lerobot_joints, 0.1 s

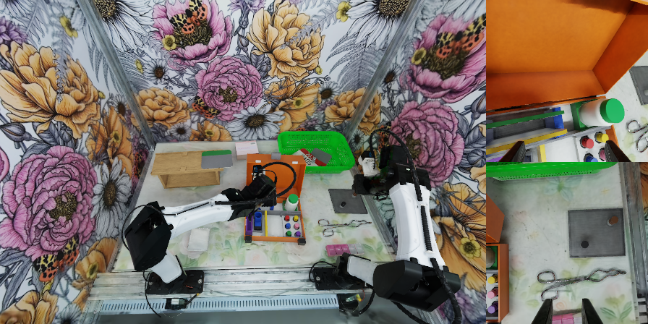R joints -19 66 74 -71 -6 -12, 250 -367 249, 46 -4 -89, -9 -100 0, 25. L joints -58 90 64 -17 -17 -44, 276 -40 181, 62 -43 -66, -24 -90 37, 65. Camera -155 65 881, 65 -2 -76, -2 -100 0
{"right_j1.pos": -18.6, "right_j2.pos": 66.1, "right_j3.pos": 74.0, "right_j4.pos": -71.5, "right_j5.pos": -5.6, "right_j6.pos": -12.0, "right_grip.pos": 26, "left_j1.pos": -57.6, "left_j2.pos": 90.1, "left_j3.pos": 64.3, "left_j4.pos": -17.4, "left_j5.pos": -16.8, "left_j6.pos": -44.2, "left_grip.pos": 69}

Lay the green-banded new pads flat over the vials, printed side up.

{"right_j1.pos": -18.6, "right_j2.pos": 66.1, "right_j3.pos": 74.0, "right_j4.pos": -71.5, "right_j5.pos": -5.6, "right_j6.pos": -12.0, "right_grip.pos": 27, "left_j1.pos": -54.0, "left_j2.pos": 83.5, "left_j3.pos": 57.0, "left_j4.pos": -7.4, "left_j5.pos": -17.0, "left_j6.pos": -47.2, "left_grip.pos": 70}
